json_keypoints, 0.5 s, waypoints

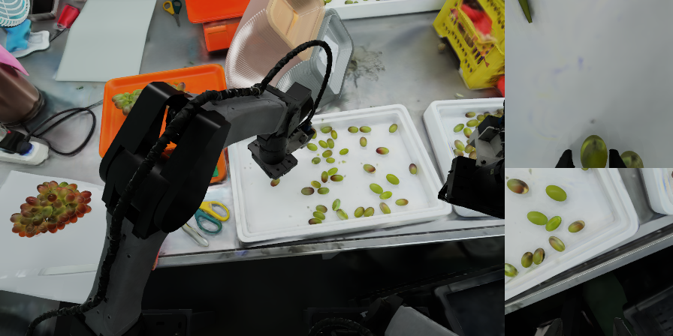R 207 -352 191, 15 -5 -99, -35 -94 -1, 34. L 341 -52 29, -1 1 -100, -80 -60 1, 26. Camera 50 -29 654, 43 3 -90, -1 -100 -4
{"right": {"points": [188.7, -346.0, 309.9, 216.6, -326.6, 191.7, 197.4, -377.5, 191.3]}, "left": {"points": [342.9, -53.2, 149.1, 322.7, -66.0, 29.2, 359.6, -38.6, 28.9]}}

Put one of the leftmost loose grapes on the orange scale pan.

{"right": {"points": [188.5, -345.9, 310.0, 216.5, -326.4, 191.7, 197.4, -377.3, 191.3]}, "left": {"points": [343.1, -53.4, 149.1, 328.0, -62.8, 29.2, 355.4, -42.4, 29.0]}}
